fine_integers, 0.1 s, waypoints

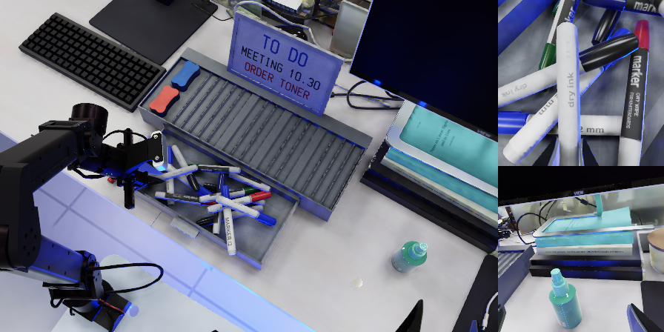R 241 -256 165, 98 19 -8, 18 -97 -17, 88. L 262 319 42, 37 -51 -78, -80 -59 0, 14. Camera 25 -26 867, 38 21 -90, 48 -88 0
24071,-25560,16452,-21367,-232,-19484,8760,26154,31934,4205,24174,-12187,8573,1419

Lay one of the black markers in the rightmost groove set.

24069,-25560,16482,-21356,-232,-19492,8760,26515,31228,9943,24227,-12163,8552,0
